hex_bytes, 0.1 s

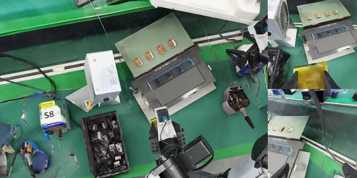R 346 963 346, -67 51 54, 70 20 68, 94. L 83 942 79, -18 69 70, 97 0 25, 44. Camera 1177, 0 98 20, 100 0 0

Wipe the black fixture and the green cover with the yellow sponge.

8008008008008008000008008097FE7F77FD808938
